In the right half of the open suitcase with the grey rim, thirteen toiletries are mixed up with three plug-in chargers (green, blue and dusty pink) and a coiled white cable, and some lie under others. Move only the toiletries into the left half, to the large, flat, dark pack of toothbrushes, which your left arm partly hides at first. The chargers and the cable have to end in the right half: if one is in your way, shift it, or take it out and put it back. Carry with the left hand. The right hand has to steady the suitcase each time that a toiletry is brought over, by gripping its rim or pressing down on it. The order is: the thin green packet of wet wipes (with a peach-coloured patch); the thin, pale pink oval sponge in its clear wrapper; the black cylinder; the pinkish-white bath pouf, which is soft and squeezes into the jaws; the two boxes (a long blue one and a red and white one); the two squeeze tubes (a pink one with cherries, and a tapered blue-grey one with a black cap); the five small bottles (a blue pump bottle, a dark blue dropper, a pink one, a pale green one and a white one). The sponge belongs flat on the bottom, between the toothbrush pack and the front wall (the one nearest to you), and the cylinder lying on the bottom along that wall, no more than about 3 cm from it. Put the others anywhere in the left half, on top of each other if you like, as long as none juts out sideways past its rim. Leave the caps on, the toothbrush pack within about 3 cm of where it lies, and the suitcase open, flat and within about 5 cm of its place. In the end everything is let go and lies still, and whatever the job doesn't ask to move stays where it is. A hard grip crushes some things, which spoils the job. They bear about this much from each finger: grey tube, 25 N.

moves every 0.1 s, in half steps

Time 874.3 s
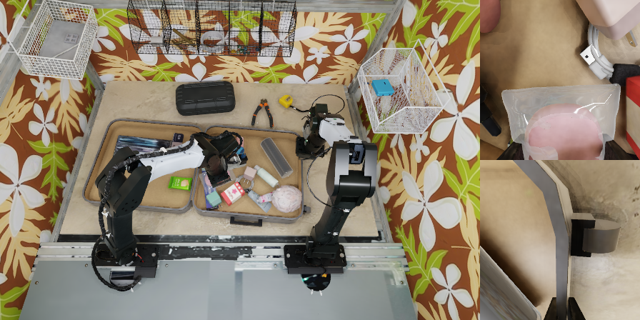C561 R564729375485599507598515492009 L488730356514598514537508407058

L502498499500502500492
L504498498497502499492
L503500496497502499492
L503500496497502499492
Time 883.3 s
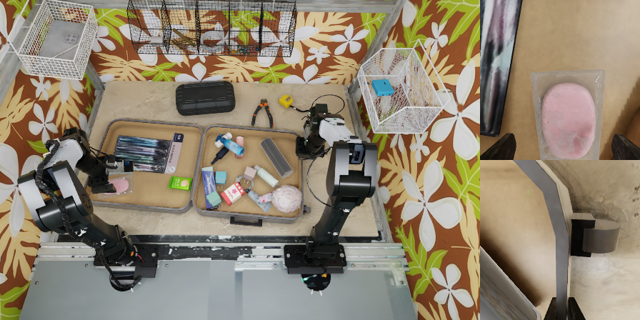C561 R564729375485599507598515492009 L394726349516599505518502402082

L531426495501514502500
L556446495501518502500
L571462501504522503500
L576474507505520502500
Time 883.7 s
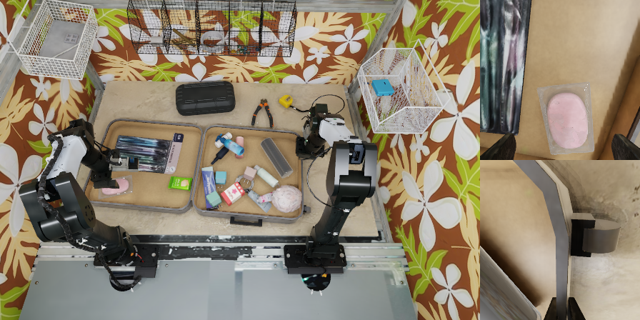C561 R564729375485599507598515492009 L401718349516599505508504400082

L575482512505516502500
L575490512505514502500
L576494514507514501500
L576496514509512500500
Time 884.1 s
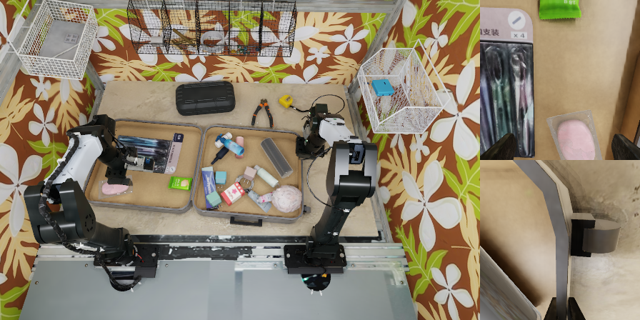C561 R564729375485599507598515492009 L414715351517598505495506400082

L575496517510512502500
L575498521512512501500
L574498524513512500500
L573496527513510500500
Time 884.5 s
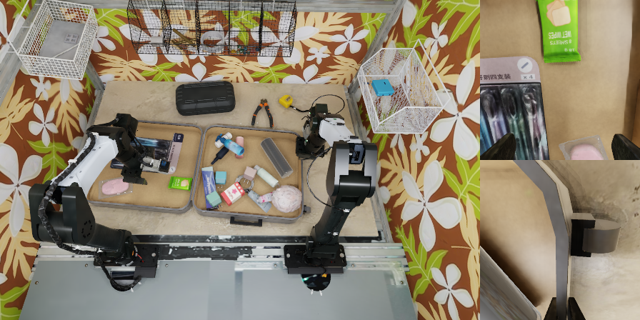C561 R564729375485599507598515492009 L429715352518598507482510402082

L574496528514512497500
L576494532514512497500
L576494536514512497500
L579494542516512496500
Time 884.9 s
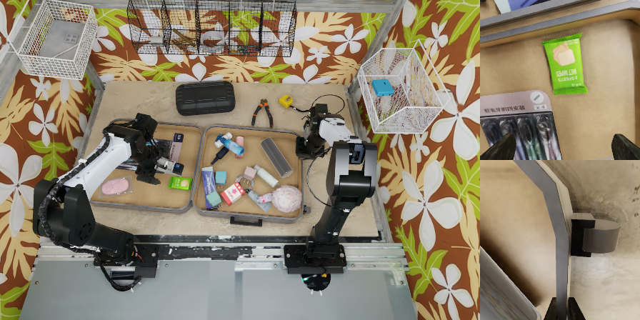C561 R564729375485599507598515492009 L441714353520598508472514405082

L581494541516512496500
L581494541516512496500
L583494542516514496500
L584494543518514495500
